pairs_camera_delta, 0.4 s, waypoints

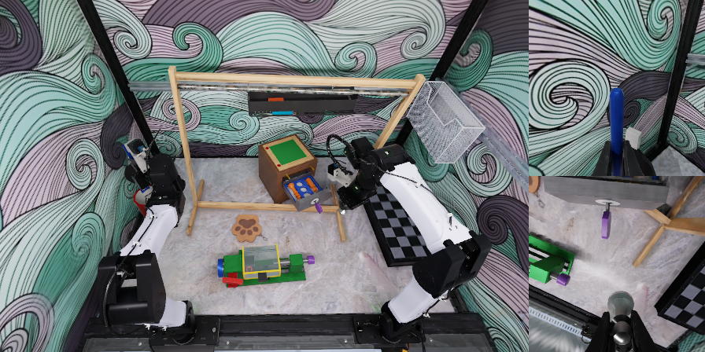R 253 90 773, -13 54 83, 85 -37 37, 16. L -400 -48 755, -83 -43 35, 56 -63 54, 9. Camera 888, 0 -65 -76

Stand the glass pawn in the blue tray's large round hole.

R: position x=-61 y=-61 z=+67 rotation rx=+4.5 ry=+6.7 rz=+6.4 grip=-4 | L: position x=+0 y=+0 z=+0 grip=-9
